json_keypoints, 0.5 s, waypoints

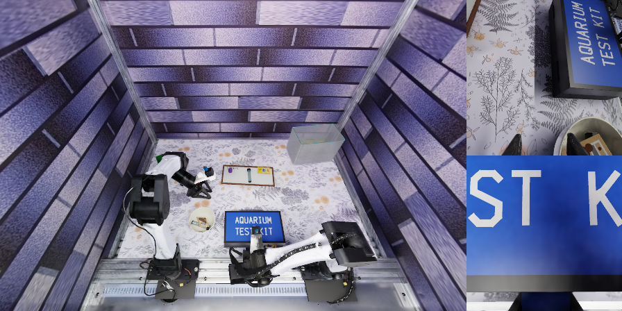R 54 -21 43, 51 0 -86, 0 -100 0, 32. L 275 176 125, -21 -74 -64, -96 2 29, 39. Camera -143 68 886, 65 0 -76, 0 -100 0
{"right": {"points": [-7.5, -20.7, 145.6, 54.1, 4.8, 42.5, 54.0, -47.1, 42.7]}, "left": {"points": [300.1, 265.1, 201.9, 246.8, 176.9, 133.6, 303.6, 175.7, 116.6]}}

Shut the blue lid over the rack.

{"right": {"points": [-8.5, -18.4, 141.5, 56.0, 4.1, 39.9, 55.5, -45.1, 40.6]}, "left": {"points": [299.9, 265.2, 201.9, 246.2, 177.2, 133.6, 303.8, 175.9, 116.3]}}
